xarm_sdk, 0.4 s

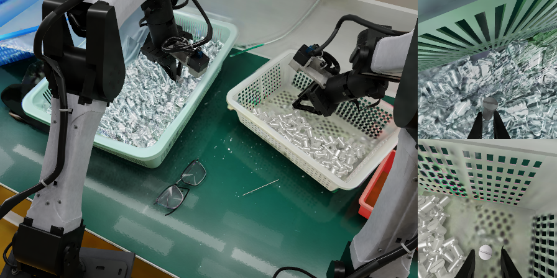R 430 -186 35, 32 57 -75, 86 -51 -2, 27. L 453 111 70, -9 -14 -99, -81 59 -1, 11. Camera -105 -29 611, 57 6 -82, 10 -99 0
right.set_servo_cartesian([430.4, -185.5, 35.2, -178.6, -41.1, 58.4])
right.set_gripper_position(250)
left.set_servo_cartesian([452.9, 111.3, 70.5, -179.3, -9.4, -126.4])
left.set_gripper_position(100)

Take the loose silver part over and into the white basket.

right.set_servo_cartesian([425.3, -188.1, 80.2, -177.9, -41.3, 58.0])
right.set_gripper_position(249)
left.set_servo_cartesian([439.0, 110.4, 110.2, -174.8, -14.8, -126.3])
left.set_gripper_position(56)
